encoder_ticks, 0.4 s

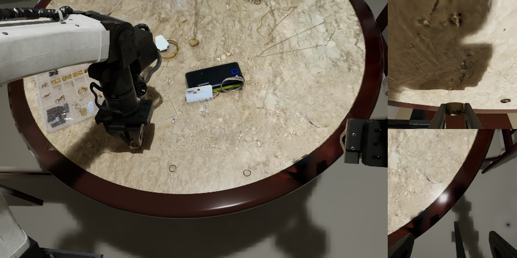R joints 14 63 44 -42 7 12, 262 -266 122, 48 -1 -88, 0 -100 1, 89. L joints -21 116 80 -71 7 -22, 269 182 38, -32 -1 -95, 3 -100 0, 22. Camera 42 -13 568, 44 11 -89, 10 -99 -7
2206,2764,2544,1565,2129,2187,89,1804,3368,2959,1235,2129,1798,22

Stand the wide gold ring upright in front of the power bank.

2206,2764,2544,1565,2129,2187,90,1682,3246,2890,1414,2019,1612,18
